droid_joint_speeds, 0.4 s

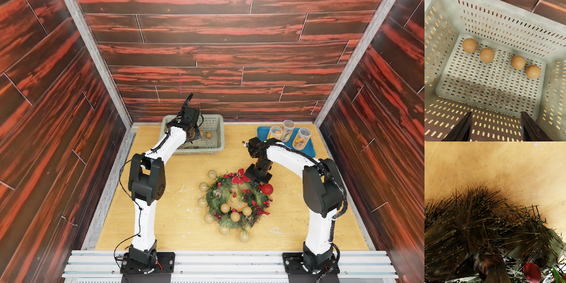R joints 25 113 85 -67 -13 62, 296 -125 67, -18 16 -97, -61 -79 -2, 0. L joints -19 122 108 -41 -14 -34, 532 175 146, 59 6 -80, 29 -95 14, 56. Camera -126 55 892, 64 1 -77, 0 -100 -1

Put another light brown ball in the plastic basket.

[0.00, 0.00, 0.00, 0.00, 0.00, 0.00, 0.99, -0.22, -0.19, -0.20, -0.20, -0.14, -0.34, 0.40]
